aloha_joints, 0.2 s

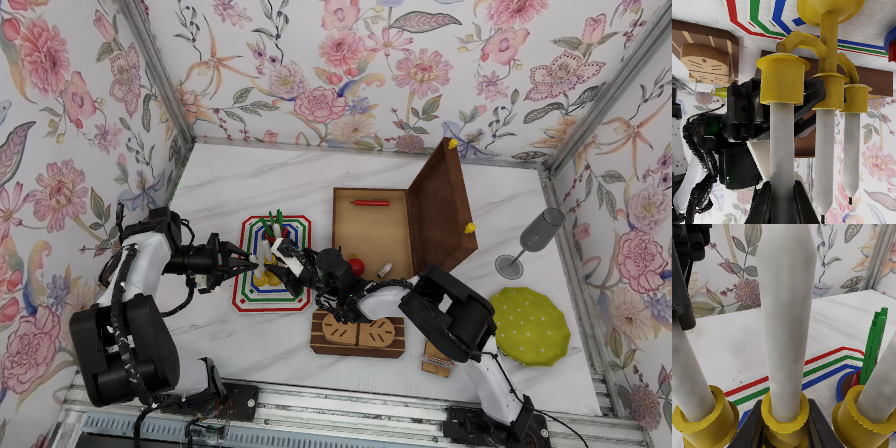R joints 56 129 69 49 -14 -2, 295 214 97, 34 92 -19, 94 -34 0, 26. L joints 20 82 54 -67 60 -89, 253 244 169, 27 -83 -49, 94 34 -5, 14. Camera -101 41 899, 54 4 -84, 9 -100 2
[0.352, 1.430, 0.947, -1.166, 1.054, -1.549, 0.15, 0.976, 2.250, 1.205, 0.862, -0.239, -0.035, 0.28]

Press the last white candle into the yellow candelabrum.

[0.350, 1.408, 0.898, -1.114, 1.012, -1.540, 0.00, 0.975, 2.264, 1.202, 0.804, -0.241, -0.034, 0.13]
